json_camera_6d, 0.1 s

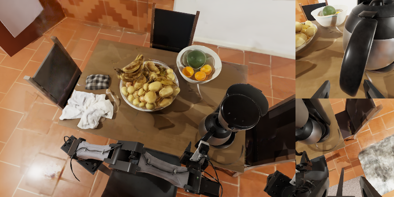R 392 252 568, 27 5 96, 82 51 -26, 52. L 214 212 840, 31 -61 73, 93 36 -9, 56. Camera 934, 0 -47 -89
{"right": {"position": [0.392, 0.252, 0.568], "rotation": [0.503, -0.860, -0.090, 0.822, 0.508, -0.257], "gripper": 0.052}, "left": {"position": [0.214, 0.212, 0.840], "rotation": [0.209, -0.704, -0.679, 0.926, 0.365, -0.093], "gripper": 0.056}}

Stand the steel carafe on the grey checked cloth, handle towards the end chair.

{"right": {"position": [0.392, 0.252, 0.568], "rotation": [0.502, -0.860, -0.091, 0.823, 0.507, -0.257], "gripper": 0.052}, "left": {"position": [0.214, 0.212, 0.840], "rotation": [0.209, -0.704, -0.679, 0.926, 0.365, -0.093], "gripper": 0.056}}
